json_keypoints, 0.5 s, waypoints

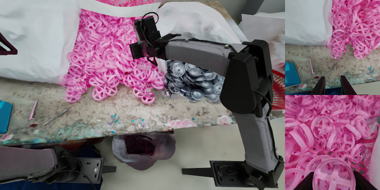R 522 82 129, 75 32 -58, 39 -92 1, 66. L 280 437 305, 48 -2 -88, -1 -100 2, 27. Camera 6 52 522, 53 1 -85, 2 -100 0
{"right": {"points": [432.1, 44.2, 197.9, 505.6, 121.4, 128.2, 539.2, 42.6, 128.9]}, "left": {"points": [222.3, 439.5, 410.0, 279.8, 414.0, 305.2, 280.1, 460.9, 304.4]}}

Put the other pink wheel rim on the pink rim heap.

{"right": {"points": [421.6, 39.0, 225.7, 494.0, 123.0, 158.5, 532.5, 32.6, 158.7]}, "left": {"points": [222.4, 439.7, 410.3, 279.8, 413.7, 305.4, 280.1, 461.3, 304.5]}}
